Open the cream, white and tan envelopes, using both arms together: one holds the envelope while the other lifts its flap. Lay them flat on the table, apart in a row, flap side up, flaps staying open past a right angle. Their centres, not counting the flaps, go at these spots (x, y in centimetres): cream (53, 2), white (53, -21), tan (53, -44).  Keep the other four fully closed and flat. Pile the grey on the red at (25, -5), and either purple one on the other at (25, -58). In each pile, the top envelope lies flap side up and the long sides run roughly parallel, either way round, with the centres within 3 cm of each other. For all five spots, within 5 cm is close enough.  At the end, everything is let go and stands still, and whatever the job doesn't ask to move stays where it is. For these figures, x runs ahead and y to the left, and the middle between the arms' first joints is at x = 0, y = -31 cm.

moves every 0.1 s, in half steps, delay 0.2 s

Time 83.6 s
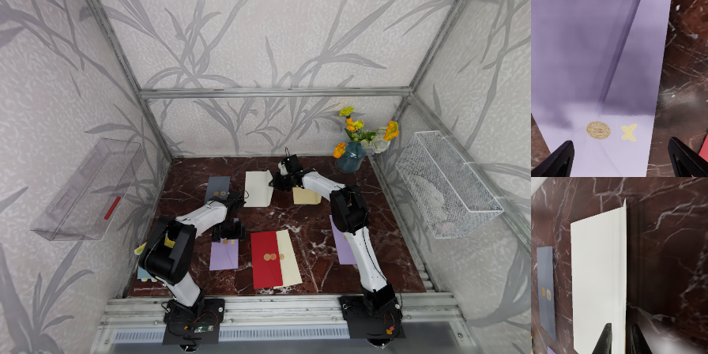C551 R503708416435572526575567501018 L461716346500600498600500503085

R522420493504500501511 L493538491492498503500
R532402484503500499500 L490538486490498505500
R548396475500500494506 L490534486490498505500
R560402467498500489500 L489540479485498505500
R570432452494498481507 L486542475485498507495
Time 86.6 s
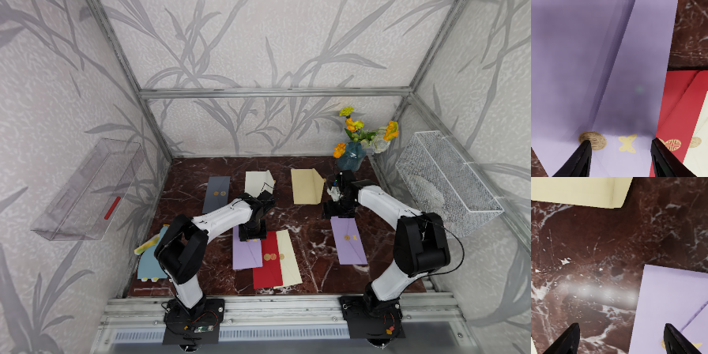C551 R566700367482598506598517509075 L487706343502600500600498505054

R587496439490494486500 L588510495500490500500
R586496438490492486500 L588510495497492501500
R586498438490492486500 L589510496499492502500
R582498437489492485500 L589512496499492502500
R582498437489492485500 L586512492499492502500
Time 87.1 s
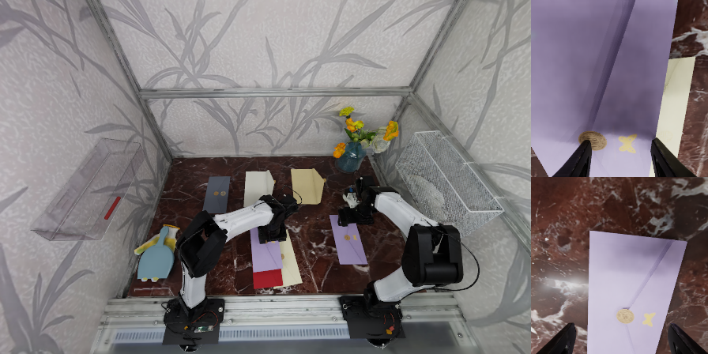C551 R582701359488599504599511508081 L506707342504600501600496507054

R580500436489490485505 L584512493499492504500
R581500434488490487505 L584514493497492503500
R554498448489490489500 L583516491497494503500
R528496461490492492500 L582518488497494503500
R509494471491492495500 L580518486498494506500
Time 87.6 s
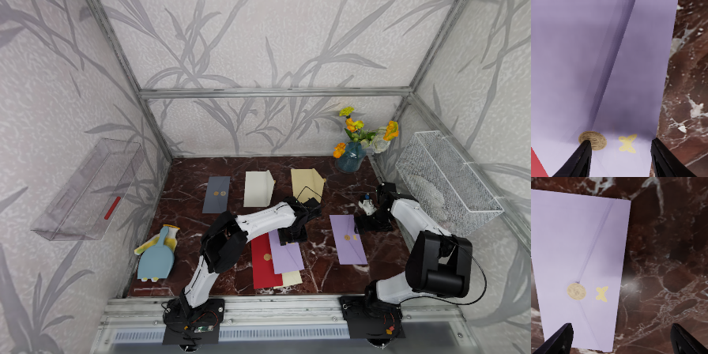C551 R598702352494600501600506508085 L525707341506600502599493510054

R502494473493494495500 L582518486498494506500
R501494475493496497500 L578524487497494507500
R501494475493498497500 L569530488497496507500
R503494475493498497500 L552544488496496511500
R503494475493498497500 L535554488494496515500
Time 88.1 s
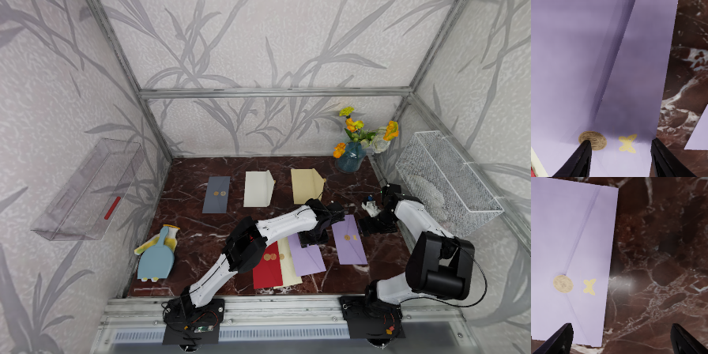C551 R600702351496600500599504511085 L544707339509600503599491512054

R503494475493498497500 L514550490494496515500
R500494477493498497500 L501554492494498515500
R500494477493500497500 L495550492495500513500
R500494477493500497500 L501548496496500511500
R502494477493500497500 L503546497498500510500
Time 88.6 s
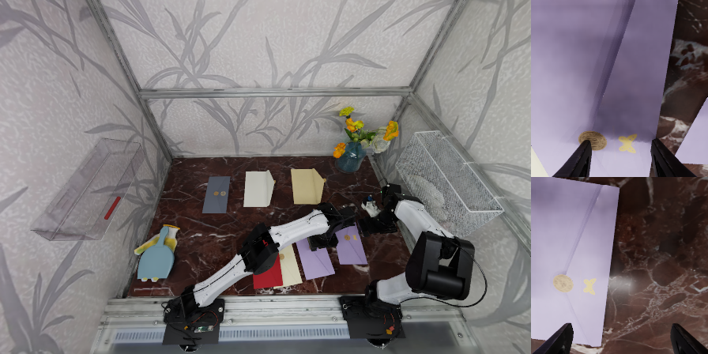C551 R600702350496600500599504512085 L551713338506600501599494514054

R502494477493500497500 L500544494498500510500
R502494477493500497500 L491542490496502511500
R502494477493500497500 L490540492496502511500
R502494477493500497500 L488544491496502511500
R502494479 L486548491495502513500
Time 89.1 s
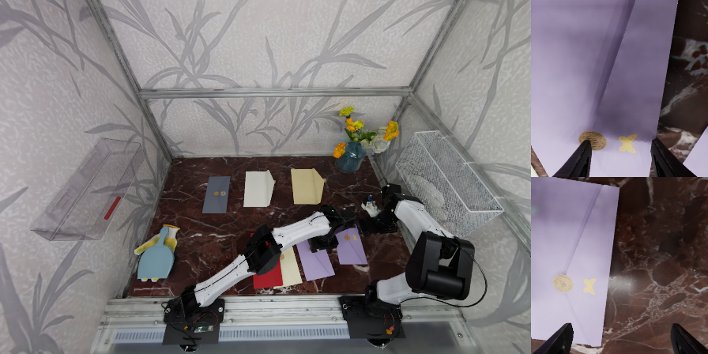C551 R600702350496600500599504511085 L551717338504600500599496515054

R501496485 L488546491496502511500
R501498492 L490542492496502511500
R500500494 L489542494498502510500
R500502496 L489540494498502510500
L491540495498502510500
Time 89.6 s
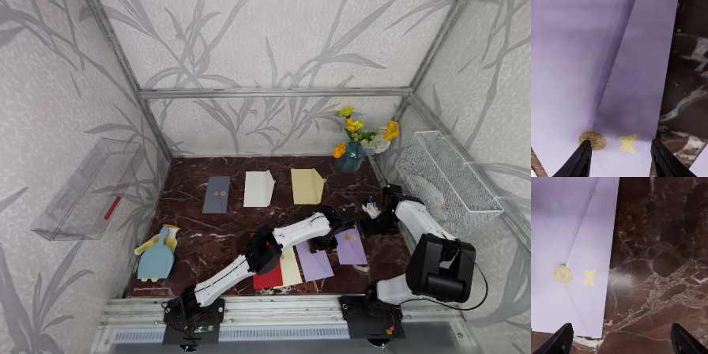C551 R600702348497600498599503511085 L551718338502600499599498515054

L493538495498502510500
L493538495498502510500
L493536495498502510500
L493538495499502508500
L493538495499502508500
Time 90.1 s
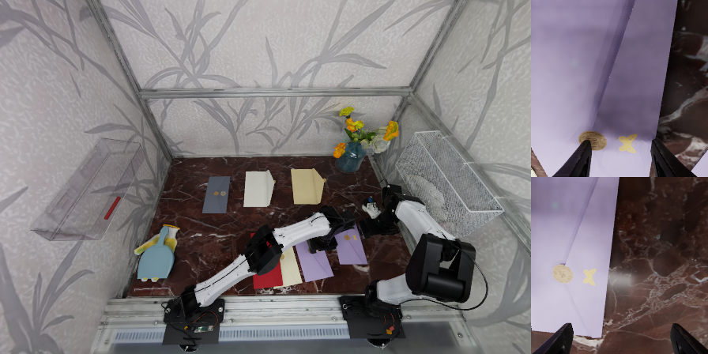C551 R600702348497600497599503511085 L551718337502600498599499515054

L493538495499502508500
L493536495499502508500
L493536495499502508500
L495510496499502504500
L499484497500500500500
L499486497500500500514
L499486497500500500510
L501488498500500500506
L503488499
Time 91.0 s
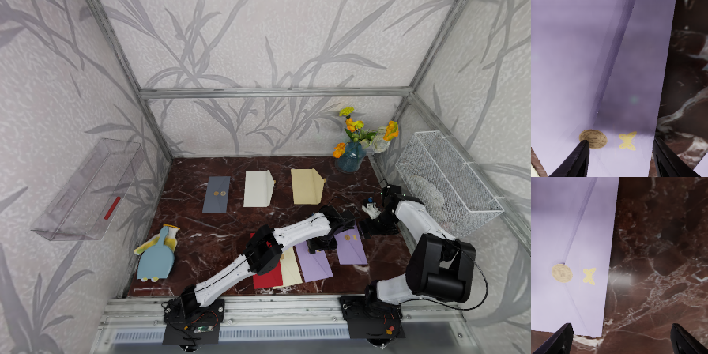C551 R600702348497600497599503511085 L550718337501600498599499515061

L504488501
L502492501
hold
L501488498501502498500
L501476498501502496500
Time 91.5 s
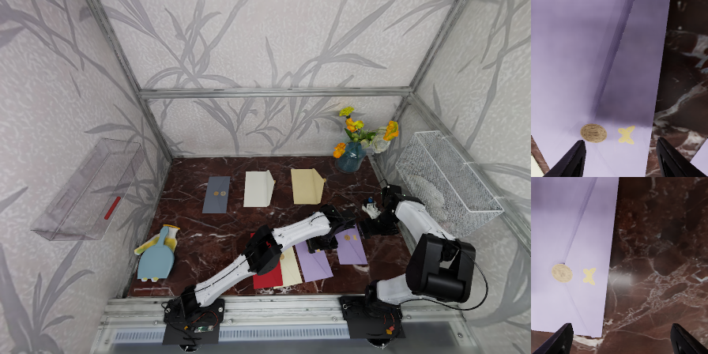C551 R600702348497600497599503511085 L550717337502600498599499515064

R474500494 L498452499505502491510
R448502491498498499500 L500428500507502488510
R426502487 L479424498508502486511
R421502487497502501500 L462436498507504488506
R425502484496508500500 L436468495504506495500
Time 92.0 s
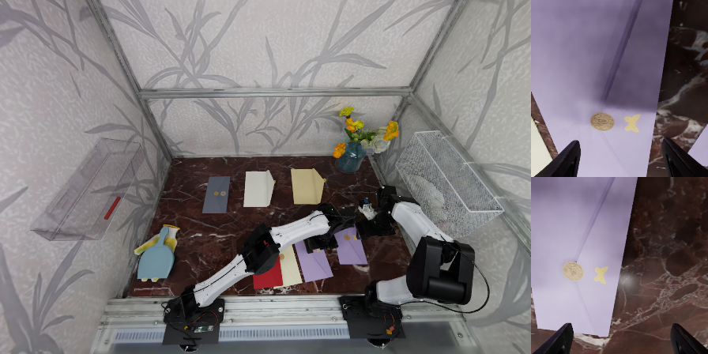C551 R595702346498600496599503515085 L549712336503600499599497515075

R427502485496510500500 L440486501505508493500
R427504485496510500500 L438502506504510495500
R427504485496510500500 L436506510504510495500
R426504487496510500500 L439502509505512493500
R426504487496510500500 L438500506505512493500
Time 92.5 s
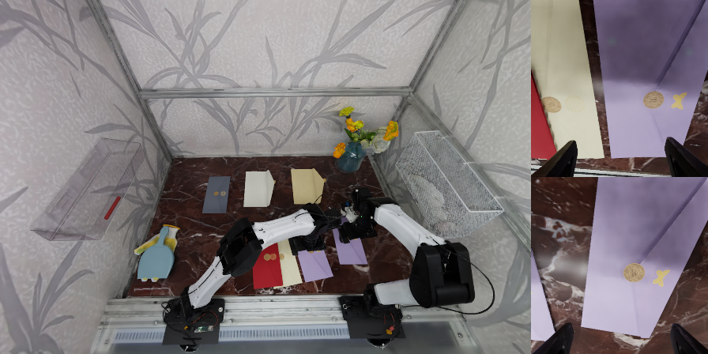C551 R578702343497600494598504519085 L533707332502600498599499513079

R425504489494512500500 L438498506505512493506
R424506491494512500500 L438500506504512495506
R449502500496512500500 L462500509504510495500
R451500505500512500500 L465502508504510495500
R450498507501510503500 L467504507506510496500
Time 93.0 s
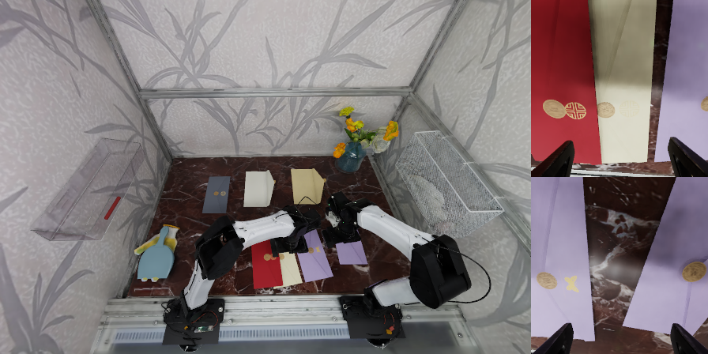C551 R563704339498600490598504520085 L517708330501600497600499509084

R444500507499508502500 L458506503503508499500
R458500510501508503500 L475498510503506497500
R465502512501508503500 L482502513505506498500
R468504511501508503500 L484506509505506498500
R466506511503506503500 L480508507503506497500
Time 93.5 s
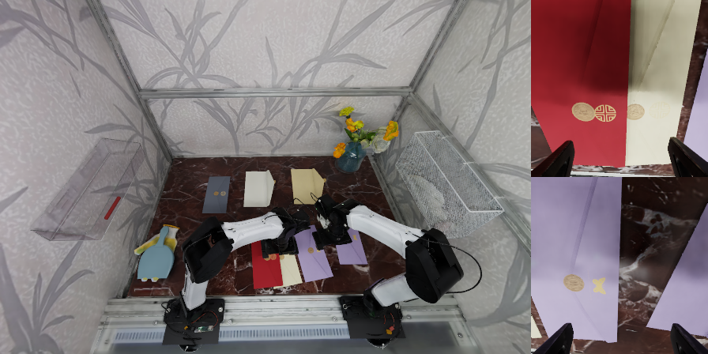C551 R556704337498599489598504518085 L510709329501600497600499507084

R467506513503504503500 L481506510503504497500
R469504514503504503500 L487502512505504498500
R472506513 L488504510505504498500
R469506514 L488504508503504497500
R471504515503504503500 L486504510
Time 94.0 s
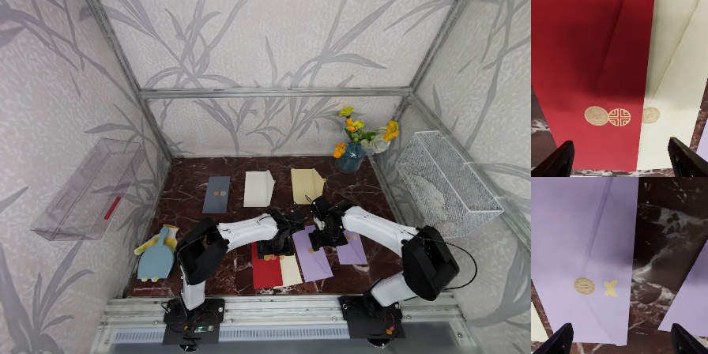C551 R552706336498599489598504517085 L506710329501600497600499506084

R475502516503504503500 L491502512
R479500516503504503500 L498500510505504498500
R483498517503504503500 L503498510505504498500
R484498515503504503500 L503498510
R484498515 L501498509
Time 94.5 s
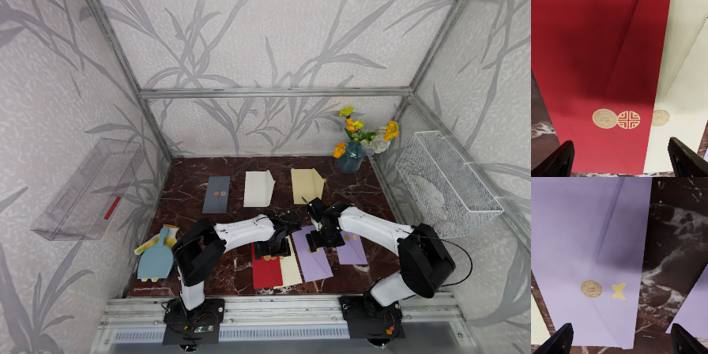C551 R550707336498599489599503517085 L504711329502600497600498507084

R484498515 L501498509
R484498515 L499498508
R485498516 L499498508
R485498516 L500498506
R485498516 L500498506
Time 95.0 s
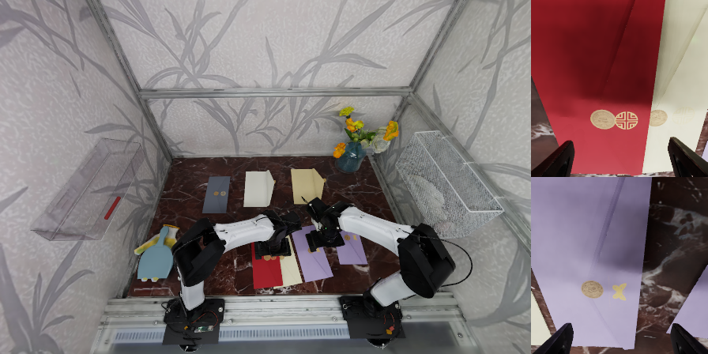C551 R550707336498599489599504516085 L504711329503600498600497506084

R485498516 L500498506
R485498516 L500498506
R487498512 L499498508
R492500505 L499498508
R496500500 L500498506
L498498506
L498498506
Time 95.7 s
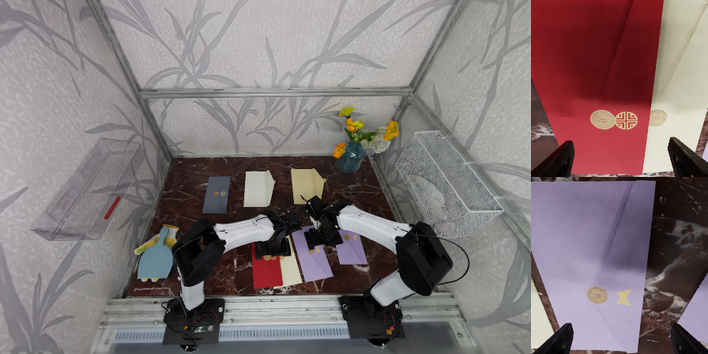C551 R548706338497599490599504515085 L504711329503600498600497505084

L498500506
L498500506
L498500506
L498500506
L498500506
L498500506
L498500506
L498500506
L499500504
hold
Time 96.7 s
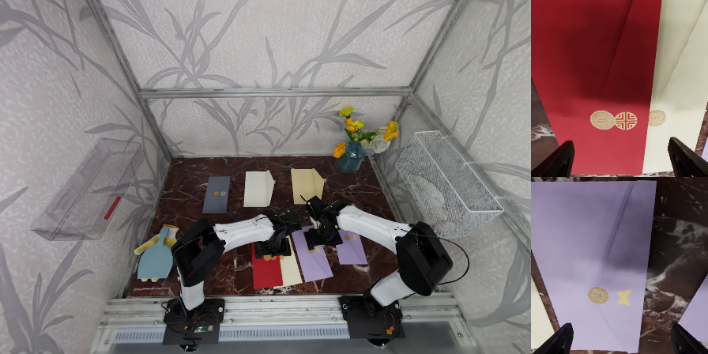C551 R548706338497599490599504515085 L504711329503600499600497505084

hold
R492522510 L500520504500498500500
R486542520 L504538506500496500500
R487552518 L500546504
R491546514 L499550502497496503500
R499536502502500501500 L494548498495496507500
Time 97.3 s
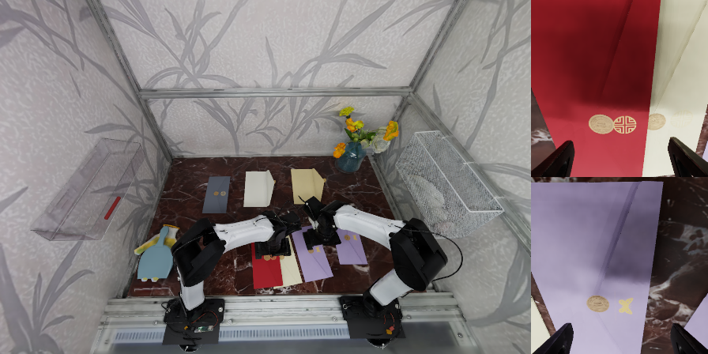C551 R547710339498599489599504515085 L504712330504600500600496505084

R508536490496500499500 L489546494493496508500
R513536482493500495500 L485544490492498510500
R517534477490500492500 L481542488491498512500
R521532474490500492500 L480542486491498514500
R525534467486500491500 L478542485491498514500
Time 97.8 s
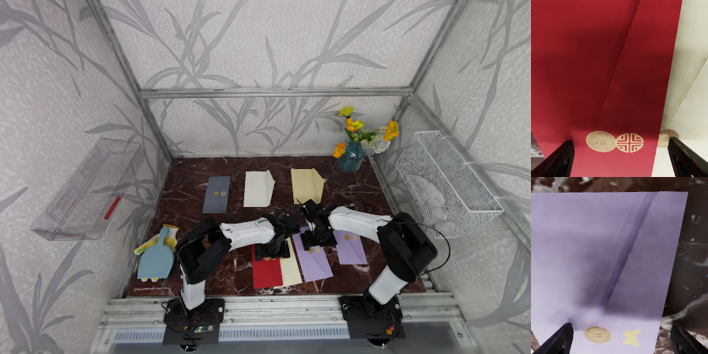C551 R546716341498599489599504515085 L503718329502600499600498505084

R529538464485500488494 L471550480487496517496
R533542459483500487494 L464558476486498520500
R532542461483500487488 L464558476486498520488
R532542461483500487488 L464560476486498520488
R535542460484500485488 L462560475486498520488
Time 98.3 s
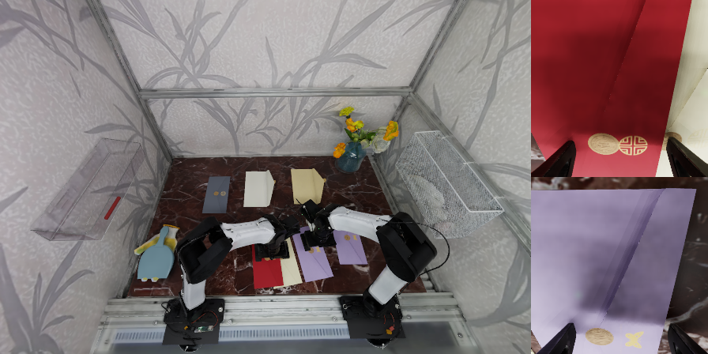C551 R546716341497599489599505515078 L504718329502600499600498505079

R533544459484500485488 L462560475486498520488
R533544459482500487488 L461562474485498522488
R533546459484498485488 L461564472485498522488
R532546461484498485488 L459564472485498522488
R532546461484498485488 L459564472485498522488
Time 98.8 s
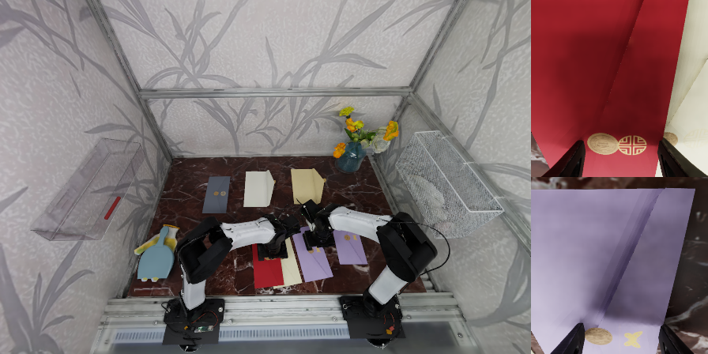C551 R546716340497599489599505515064 L504718330503600499600497505064

R518524475492498493488 L470550478487498517488
R505500491503498499488 L481536482491498512488
R497486501507498503488 L489526485493498508488
R504460500506498502488 L503508493497498501494
R513434499504500500494 L515488499502498494494
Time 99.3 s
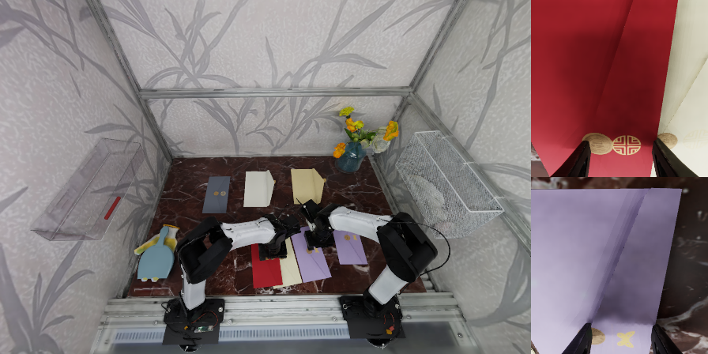C551 R546716340496599489599505515052 L504718330502600500600498505055

R535424503503502499494 L509462499501498496494
R557428507499504497494 L501436498499496497504
R583456508496506494504 L477428504498498499500
R594478506494508493500 L454434508497500503500
R593492508496506494500 L425462512495502507500
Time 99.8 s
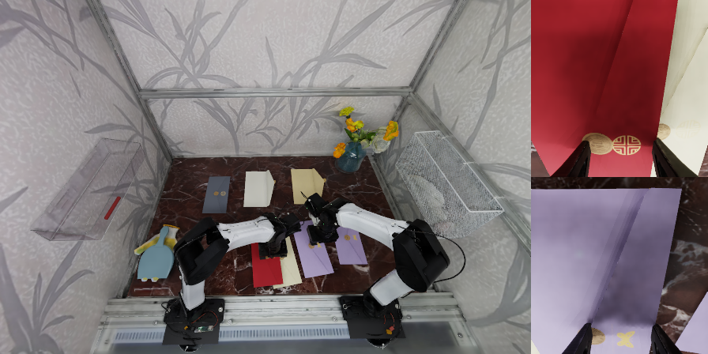C551 R548706342494599492599507513052 L504713330504600501600496505055

R593498510499504497500 L413484514493504508500
R593504508499502497500 L410502513493508506500
R592506505497502497500 L410510513493510506500
R587506507499500497500 L415512515496512505500
R587506507499500497500 L420510519497514503500
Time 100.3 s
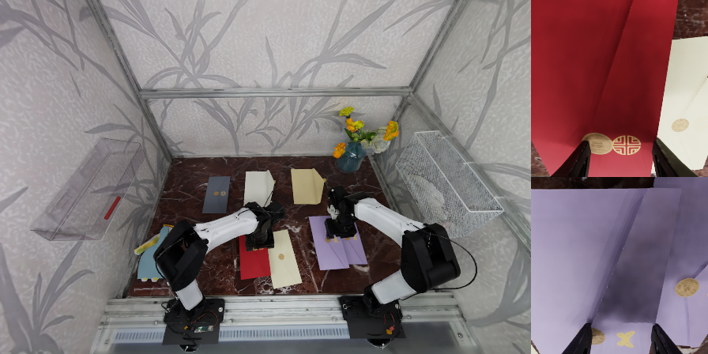C551 R566705347494599491600506503052 L490707335503600500600497507055

R584512509499500497500 L422510520499514502500
R581518507499500497500 L422508524499514502500
R564532505 L424510525500514500500
R552544503497496497500 L425510527500516500500
R535556498496494499500 L427514524500516500500
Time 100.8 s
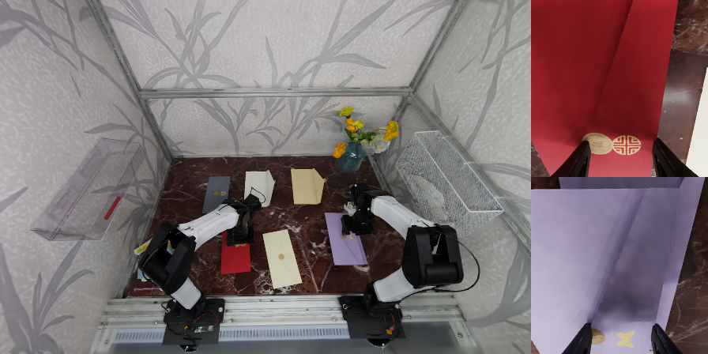C551 R582706351494599492600506497052 L473708340501600499600499504055

R527560495 L431516523502516501500
R517544494 L458512516502514501500
R512530490498496499500 L471522515502512501500
R509522486496498499500 L478530513503510499500
R508520479494498498500 L479532509500506500500
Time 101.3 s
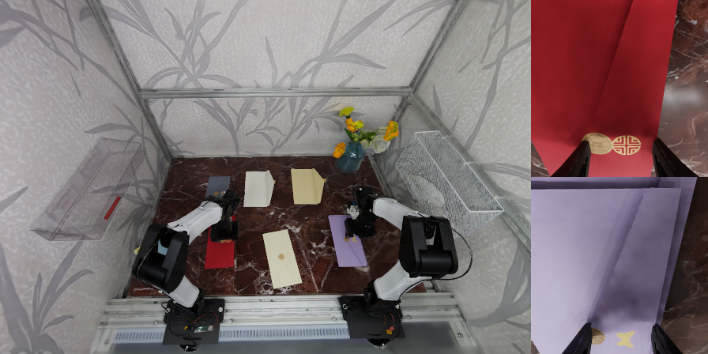C551 R587714352494599490600506498052 L458711344500600498600500500055

R509518478493500497500 L485534507
R509516478492500499500 L495536507
R508516479492500499500 L497540503
R508516479493500497500 L497538503
R508516479493500497500 L497530503
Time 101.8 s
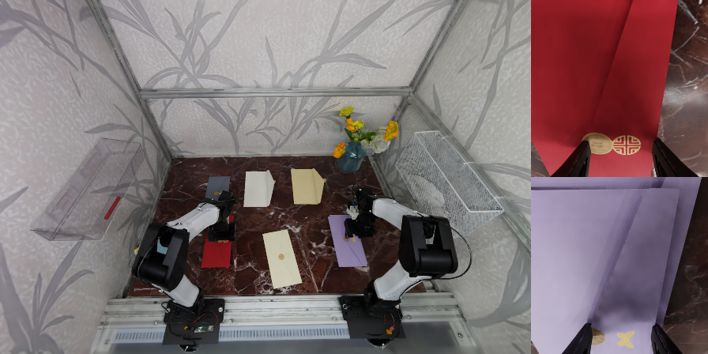C551 R587715352494599490600506499052 L455715345500600500600500497055

R508514479493500497500 L498528499496500500500
R510516480492500499500 L497526492494500500500
R510516480492500499500 L497528486491500501500
R508516479493500497500 L497524486491500501500
R508514479494500498500 L499520491491500501500
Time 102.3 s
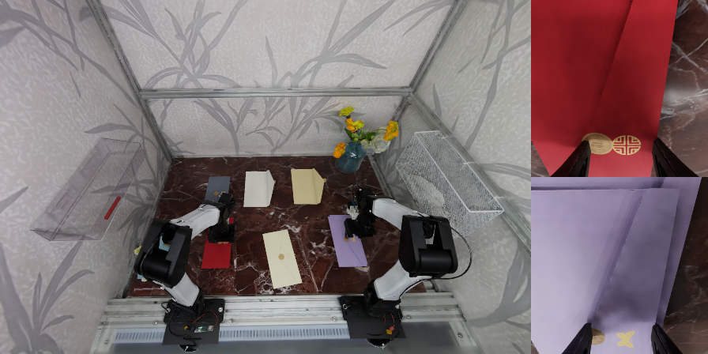C551 R587715352494599490600506499052 L454718345500600500600500496055

R508514479494500498500 L499520491491500501500
R508516479492500499500 L499518491492500499500
R508516479492500499500 L501518492492500499500
R508516479492500499500 L501518492492500499500
R508514479492500499500 L501518492492500499500
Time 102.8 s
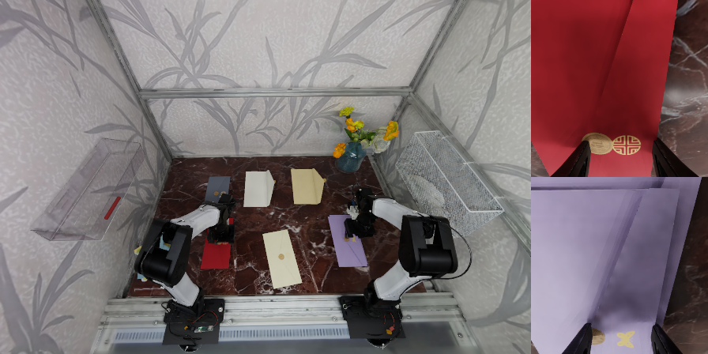C551 R587715352494599490600506499052 L454719345499600499600501496055

R508514479493500497500 L501518492492500499500
R508514479494500498500 L503518493492500499500
R508514479494500498500 L503516493492500499500
R510516480494500498500 L504516491493500497500
R508516479492500499500 L504516491493498497500
R508514479492500499500 L504516491493498497500
R508514479492500499500 L504516491493500497500
R508514479494500498500 L504516491493500497500
R508514479494500498500 L504516491493500497500
R508516479494500498500 L504516491493500497500
R508514479492500499500 L504516491493498497500
R508516479492500499500 L504516491493498497500
R504504489496500500500 L502504494496500499500
R500494500500500500500 L500492500500500500500
R500496500500500500514 L500492500500500500514
R502496501500502500510 L500492500500500500510
R504496500500502500506 L502494501500500500506
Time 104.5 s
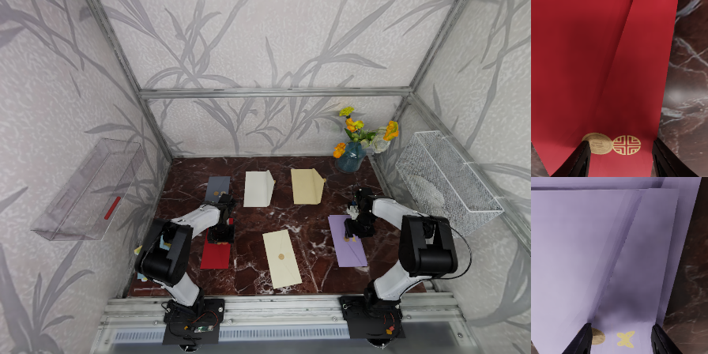C551 R587715352494599490600506499054 L454719345498600499600502495057

R505496498 L502494501
R505496498 L502494501
R505496498 L502494501
R505496498 L502494501
R505482498500502500505 L502480501
R505468498500502500505 L501468503
R499444497500500500512 L502444507501500498510
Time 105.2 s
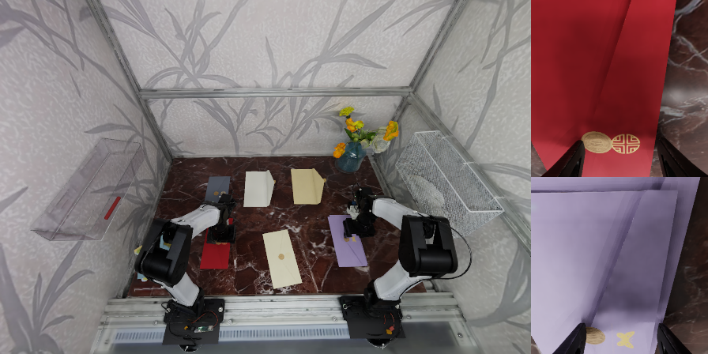C551 R587715353494599491600506498063 L453719345498600499600502495066

R492426493500500500509 L501426513503500497510
R466434483500498500508 L497434535501500498509
R441456469498496499500 L492452550
R422482457494494500500 L488478564
R420494457494496500500 L487502568492500499500
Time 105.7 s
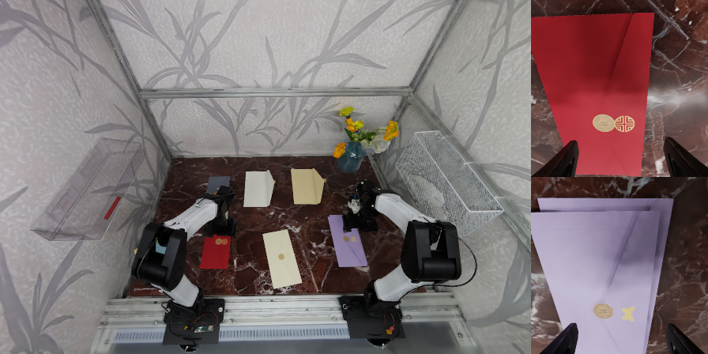C551 R584705354494600493600506500078 L453708350498600502600502496077

R424500458 L487510568492502499500
R426502457496502499500 L487506572
R426502459496502499500 L490502577
R427502461 L492504578
R428502464499502497500 L491506576497502497505
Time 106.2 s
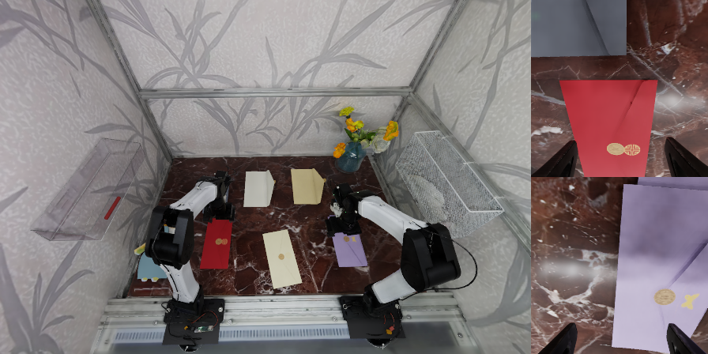C551 R566704348495599491600506507078 L450707365498600500600502497078

R429504467 L491508574495502496505
R428504470499502497500 L489508573495502496500
R424504475 L491510574495502496500
R422502481500502500505 L492510572493502495500
R421502483502502501505 L493512570493500495500
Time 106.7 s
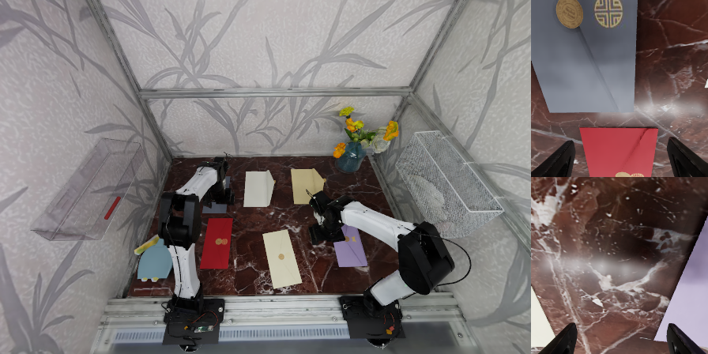C551 R550704341496599490599506512078 L447706383498600502600502496083

R421502483503502499500 L493514570493500495500
R419502482503502499500 L492518566491500496500
R449502489 L497518537491502496500
R456502492501504498500 L496526526489502496500
R462504492 L497530518488500498500
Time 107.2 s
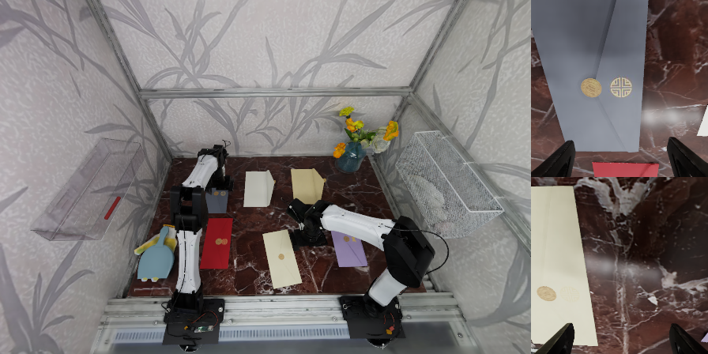C551 R532705336496599489599506516083 L445707400498600504600502496083

R456504492501502498500 L498532533491500496500
R470504489 L498532521491500496500
R477506493 L500526500491500496500
R482510497 L501518485491500496500
R480512497 L504514491493500495500
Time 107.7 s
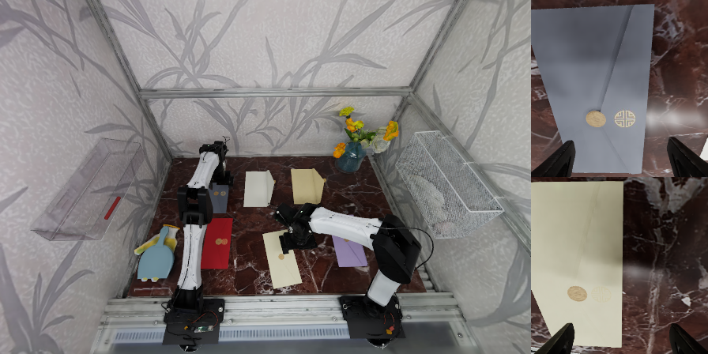C551 R524705334496599489599506516083 L444709408498600502600502496083

R480512497 L505512493495500496500
R481508499 L504510495495500496500
R481506499 L503510497
R483508500 L503510497
R484508498 L504510500
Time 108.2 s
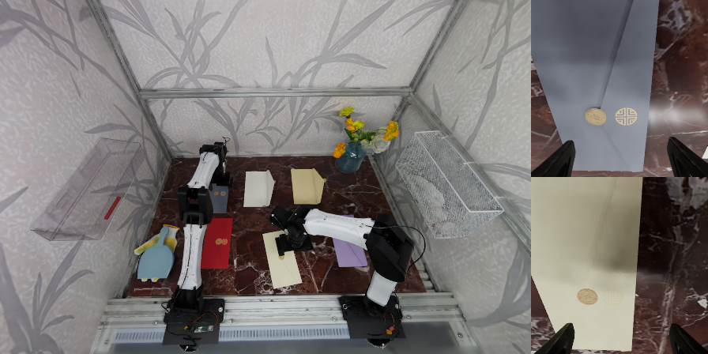C551 R520707332496599489599505515083 L444710406498600500600502496083

R489506500 L504512500
R493504502 L504512500
R497502503 L504512500
R499502504 L504512501
R499502504 L504512501
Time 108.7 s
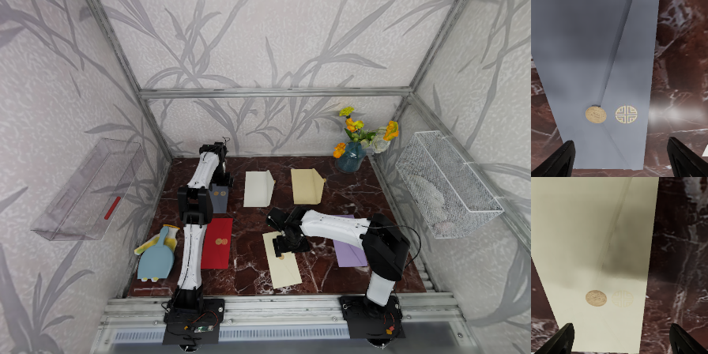C551 R518708332496599489599505515083 L444710406498600499600502495083

R499502504 L504512501
R499502504 L504512501
L504512501
L504512501
L504514501
L504514501
L504514500
